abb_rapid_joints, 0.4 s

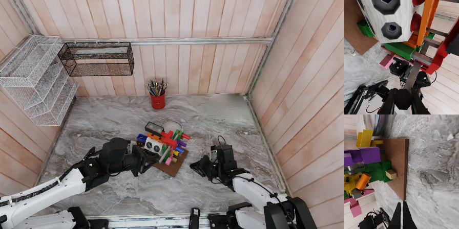R joints 12 61 18 0 -36 56, 230 -155 59, 41 70 -59, -29 -51 -81, 1. L joints -48 63 41 -5 15 -99, 212 9 188, 37 -80 -48, 46 -29 84, 21. Camera -115 -55 858, 63 -1 -77, -3 -100 -1
T_ROB_R: MoveAbsJ [12.1,61.2,18.4,-0.1,-35.8,55.7], vmax, fine, tool0;
T_ROB_R: g_MoveTo 1.5;
T_ROB_L: MoveAbsJ [-47.9,63.3,41.4,-4.9,14.8,-99.0], vmax, fine, tool0;
T_ROB_L: g_MoveTo 20.6;

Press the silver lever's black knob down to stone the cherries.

T_ROB_R: g_MoveTo 1.8;
T_ROB_L: MoveAbsJ [-47.8,62.0,44.4,-3.0,14.3,-99.3], vmax, fine, tool0;
T_ROB_L: g_MoveTo 5.5;
